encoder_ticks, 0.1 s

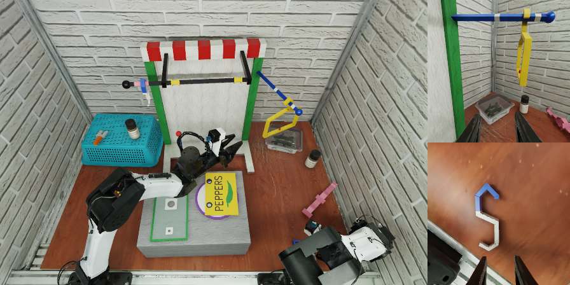R joints -68 70 35 -61 -15 -112, 92 -424 55, 19 17 -97, 68 -73 0, 30. L joints -44 121 73 59 10 -5, 408 -136 258, 57 -80 18, -82 -57 5, 36. Camera -115 -57 903, 62 0 -78, 0 -100 1
1270,2843,2451,1358,1883,770,30,1544,3426,2875,2719,2166,1996,36

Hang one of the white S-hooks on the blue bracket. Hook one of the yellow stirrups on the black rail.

1270,2843,2451,1357,1883,770,30,1526,3473,2954,2714,2199,2004,36
